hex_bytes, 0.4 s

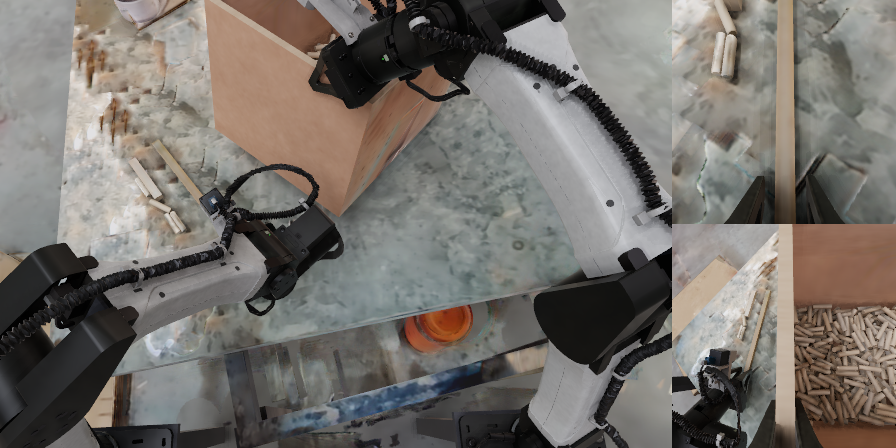R -7 458 369, -62 74 26, 59 22 77, 10. L -137 718 246, -40 79 47, 77 1 64, 29. Camera 741, 2 93 37, 100 -2 0

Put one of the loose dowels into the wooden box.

7117238FC72E802736FFFAFE6FB85E8816076D6AF1
